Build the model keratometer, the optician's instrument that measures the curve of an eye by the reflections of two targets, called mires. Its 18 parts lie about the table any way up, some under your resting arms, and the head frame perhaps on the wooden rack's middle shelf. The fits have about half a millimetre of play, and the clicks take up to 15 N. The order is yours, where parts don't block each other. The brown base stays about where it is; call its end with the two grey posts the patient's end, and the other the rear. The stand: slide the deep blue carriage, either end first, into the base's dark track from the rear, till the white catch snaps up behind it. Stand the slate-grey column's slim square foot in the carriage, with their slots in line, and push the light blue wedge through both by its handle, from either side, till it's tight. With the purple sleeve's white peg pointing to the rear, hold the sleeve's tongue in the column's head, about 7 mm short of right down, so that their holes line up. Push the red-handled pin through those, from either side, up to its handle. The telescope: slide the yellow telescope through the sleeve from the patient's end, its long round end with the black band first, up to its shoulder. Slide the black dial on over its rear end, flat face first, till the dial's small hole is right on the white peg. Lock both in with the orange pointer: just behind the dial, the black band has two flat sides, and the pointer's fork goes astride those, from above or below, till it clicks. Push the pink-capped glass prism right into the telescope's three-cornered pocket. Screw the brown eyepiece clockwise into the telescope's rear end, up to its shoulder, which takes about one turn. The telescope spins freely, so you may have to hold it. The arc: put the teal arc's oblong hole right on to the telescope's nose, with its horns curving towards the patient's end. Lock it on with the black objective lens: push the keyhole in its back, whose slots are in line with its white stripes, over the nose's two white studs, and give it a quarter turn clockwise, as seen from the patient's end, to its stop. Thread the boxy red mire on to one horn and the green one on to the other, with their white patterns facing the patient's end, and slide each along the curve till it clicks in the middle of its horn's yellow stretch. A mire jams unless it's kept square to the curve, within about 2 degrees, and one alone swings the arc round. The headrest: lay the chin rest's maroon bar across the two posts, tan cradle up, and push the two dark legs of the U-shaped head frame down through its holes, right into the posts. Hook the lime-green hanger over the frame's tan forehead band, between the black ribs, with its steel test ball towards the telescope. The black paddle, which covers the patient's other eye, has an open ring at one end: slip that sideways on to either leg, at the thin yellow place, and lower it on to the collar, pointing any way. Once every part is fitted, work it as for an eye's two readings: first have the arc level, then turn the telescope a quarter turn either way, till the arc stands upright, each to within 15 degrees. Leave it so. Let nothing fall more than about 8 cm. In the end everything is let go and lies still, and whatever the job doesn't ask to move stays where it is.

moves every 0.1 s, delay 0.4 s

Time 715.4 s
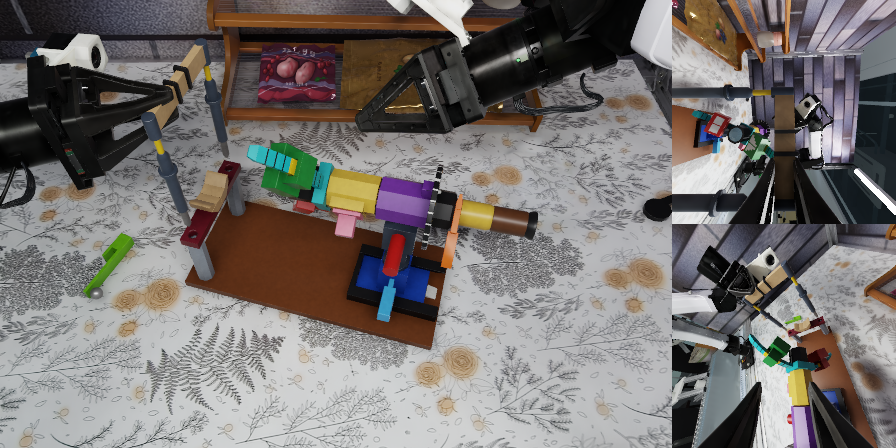C553 R507582341413549499531556577049 L464579342595500531501400498020

hold
hold
hold
hold
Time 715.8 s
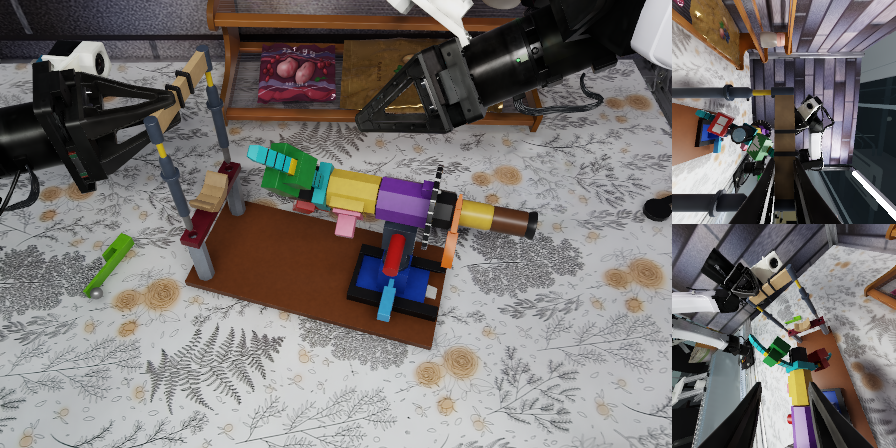C553 R507582341413549499531556577049 L464581343595500531500400500020

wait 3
L501500502501499501490
L501499502
L501503502
L500506502
L500508501
